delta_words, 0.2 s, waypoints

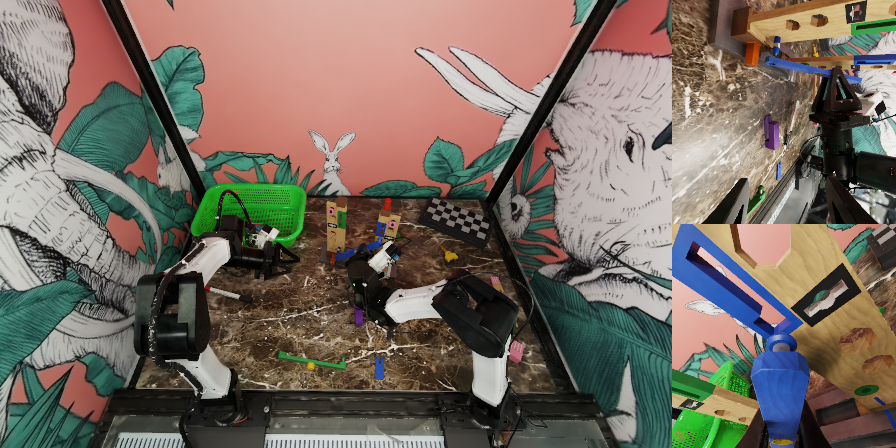R 93 738 521, 8 18 98, 67 71 -19, 20. L -119 718 451, 87 48 14, 48 -88 2, 55. Camera 879, 1 77 64, 100 -1 0

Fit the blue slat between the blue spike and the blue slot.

R left 3 up 5 away 2 tipaway 1 ccw 1 tipleft 1 close 20 L right 0 tipaway 0 open 1
